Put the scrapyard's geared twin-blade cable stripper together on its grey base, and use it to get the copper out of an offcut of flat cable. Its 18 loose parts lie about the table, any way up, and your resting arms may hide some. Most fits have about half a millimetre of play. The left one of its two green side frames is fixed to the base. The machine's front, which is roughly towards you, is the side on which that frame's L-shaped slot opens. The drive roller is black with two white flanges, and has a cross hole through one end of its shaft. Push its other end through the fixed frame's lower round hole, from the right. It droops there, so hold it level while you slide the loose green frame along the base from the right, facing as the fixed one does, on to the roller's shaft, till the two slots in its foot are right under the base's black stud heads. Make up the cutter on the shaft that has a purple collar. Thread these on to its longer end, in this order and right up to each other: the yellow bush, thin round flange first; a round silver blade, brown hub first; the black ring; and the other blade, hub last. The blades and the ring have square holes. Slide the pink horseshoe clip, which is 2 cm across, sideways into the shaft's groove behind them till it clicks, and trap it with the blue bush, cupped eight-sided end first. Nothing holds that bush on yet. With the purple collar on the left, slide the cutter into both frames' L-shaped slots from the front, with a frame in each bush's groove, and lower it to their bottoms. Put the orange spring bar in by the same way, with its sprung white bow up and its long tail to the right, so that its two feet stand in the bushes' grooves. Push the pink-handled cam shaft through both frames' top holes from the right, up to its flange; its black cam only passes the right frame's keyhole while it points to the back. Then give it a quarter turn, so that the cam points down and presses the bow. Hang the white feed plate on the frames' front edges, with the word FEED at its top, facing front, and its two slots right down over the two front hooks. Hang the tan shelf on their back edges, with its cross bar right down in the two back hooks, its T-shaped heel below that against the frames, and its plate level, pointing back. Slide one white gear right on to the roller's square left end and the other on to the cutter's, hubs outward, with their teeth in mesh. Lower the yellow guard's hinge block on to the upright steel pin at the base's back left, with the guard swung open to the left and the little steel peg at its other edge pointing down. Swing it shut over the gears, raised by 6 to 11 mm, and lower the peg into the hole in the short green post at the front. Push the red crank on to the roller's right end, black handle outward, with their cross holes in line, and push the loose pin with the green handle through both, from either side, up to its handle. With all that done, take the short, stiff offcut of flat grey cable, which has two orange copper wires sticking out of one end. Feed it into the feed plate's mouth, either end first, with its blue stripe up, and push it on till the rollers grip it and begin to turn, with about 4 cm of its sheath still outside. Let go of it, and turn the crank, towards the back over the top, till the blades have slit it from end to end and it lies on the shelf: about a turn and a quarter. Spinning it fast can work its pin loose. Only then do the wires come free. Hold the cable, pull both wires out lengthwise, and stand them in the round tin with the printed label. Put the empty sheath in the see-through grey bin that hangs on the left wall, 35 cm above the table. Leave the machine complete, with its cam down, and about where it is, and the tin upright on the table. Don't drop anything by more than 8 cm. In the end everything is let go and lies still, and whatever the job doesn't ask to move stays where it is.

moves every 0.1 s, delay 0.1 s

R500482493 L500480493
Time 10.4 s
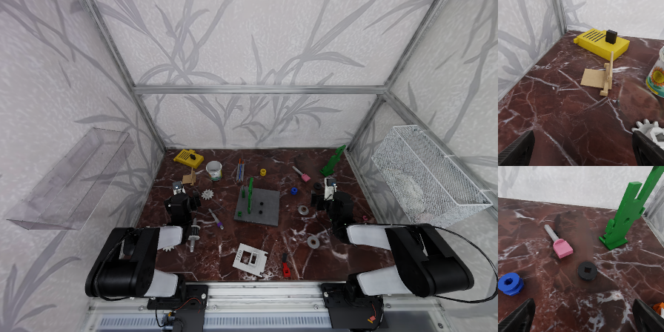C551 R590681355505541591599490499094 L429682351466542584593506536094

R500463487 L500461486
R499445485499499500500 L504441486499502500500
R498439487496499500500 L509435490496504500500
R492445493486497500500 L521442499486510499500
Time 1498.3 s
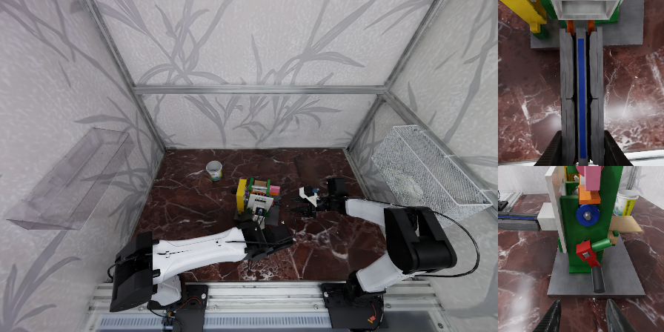C551 R550676335407534514515501599044 L509674297499593538598508483036

L496505501
L496505501
L496505501
L495505501
L495504501
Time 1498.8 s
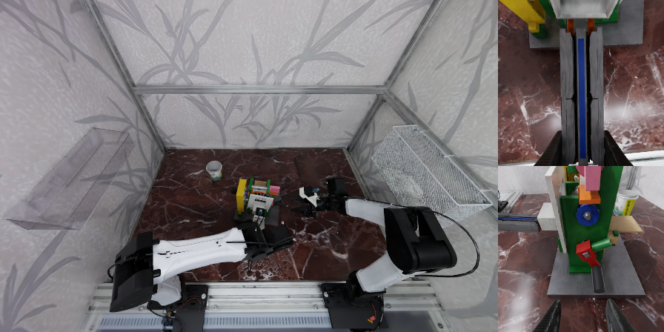C551 R550676335407534514515501599044 L509675297499593538598508483036

L495504501
L495504501
L495504501
L495503501
L495503501
L495503501
L495503501
L495503501
L495503501
L496503501
L496502501
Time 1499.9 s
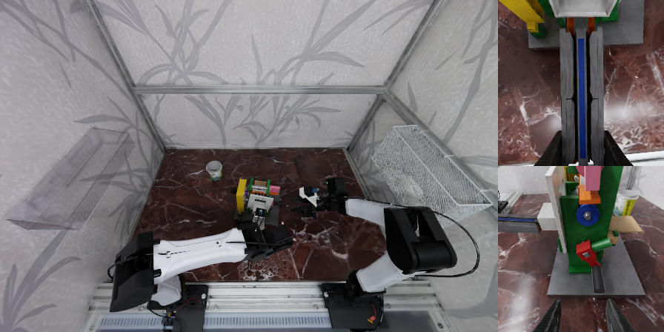C551 R550676335407534514515501599044 L509675297499593538598508483036

L496502501
L496502501
L496502501
L496501501
L496501501
L496501501
L496501501
L496501501
L496501500
L496501500
L496501501
L497501501
L497501501
L497501501
L497501501
L497501500
L497501501
L497501501
L497501501
L497501500
L497501501
L497501501
L497501501
L497501501
L497501501
L497501501
L497501501
L497501501
L497501500
L497501500
L497501500
L497500501
L497500500
L497501500
L497500501
L497500501
L497500501
L496500495
L495501490
L495501484
L494499479
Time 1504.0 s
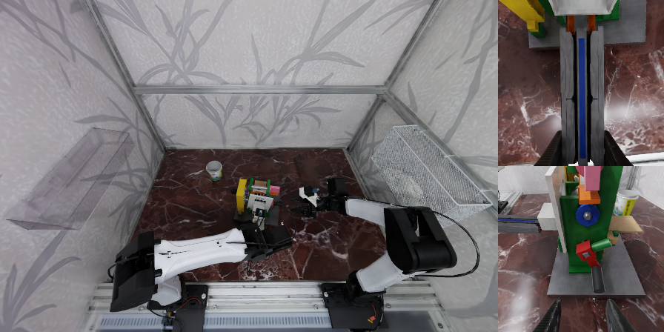C551 R550676335407534514515501599044 L509676297498592539598509483036

L493498476
L491498474497499501490
L489497474496499502490
L488496478496499502490
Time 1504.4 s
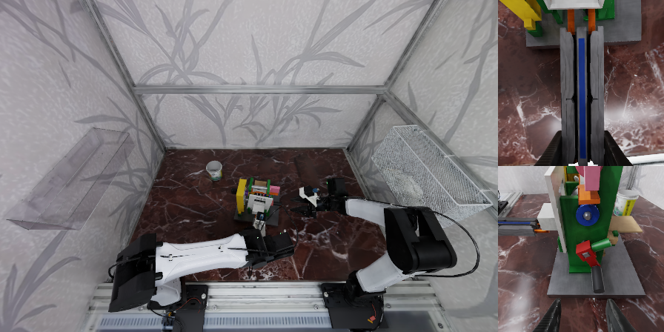C551 R550676335407534514515501599044 L510677295500591542598508483036

L487496478495499502490
L485496477495499502490
L485497475495499503490
L485497475495499503490
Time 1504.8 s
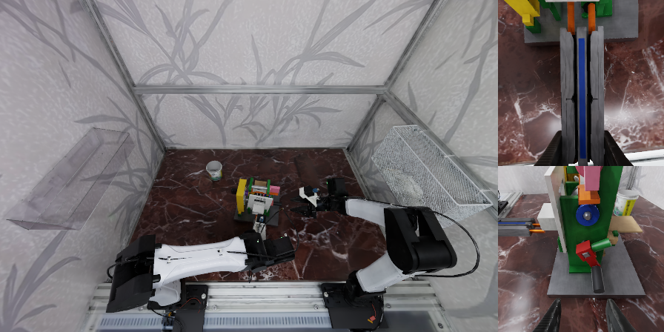C551 R550676335407534514515501599044 L511676292501591542598507483036

L485497478495499504490
L484497481495499504490
L483497483495499504490
L484497484495499504490
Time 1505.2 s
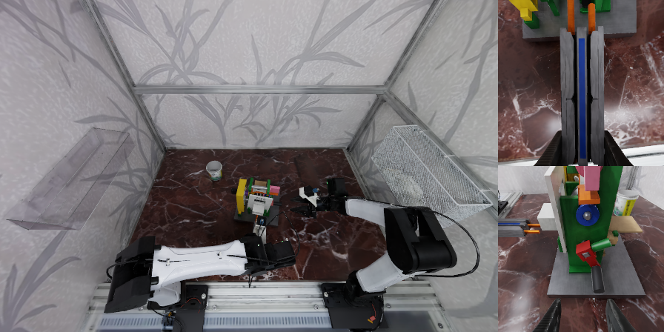C551 R550676335407534514515501599044 L511676291501591542598507483036

L484497484495499504490
L484497484495499504490
L485497483495500504490
L484497483495500504490
L484497483495500504490
L485497483495500504490
L485497484495500504490
L485496484495500504490
L485496483495500504490
L500500500500500500490
hold
L499500497
L495501492497501503490
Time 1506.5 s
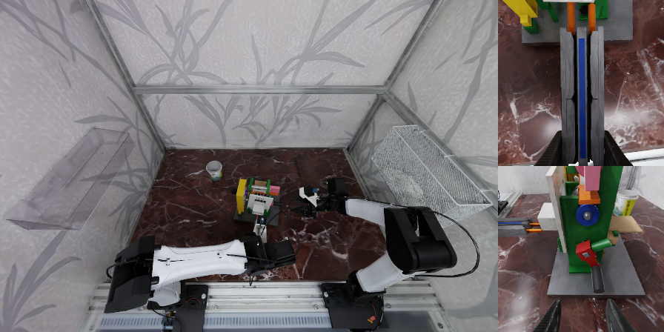C551 R550676335407534514515501599044 L512676293503590544599505484036

L493501490497501504490
L493501490497501504490
L493501491497501503490
L493501487497501503490
L492501484497501503490
L491502481497501504490
L490502479497501503490
